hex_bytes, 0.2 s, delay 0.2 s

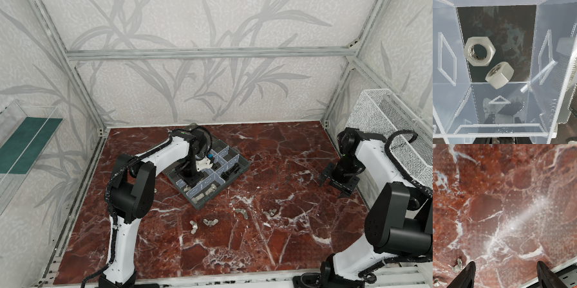R 391 693 405, -1 100 -1, 75 0 -66, 59. L -101 774 481, 2 100 -1, 68 -2 -73, 19. Camera 816, 0 74 67, 100 0 0

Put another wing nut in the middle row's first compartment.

8008008008008008005AD7FD7FC7FC800800800FFF
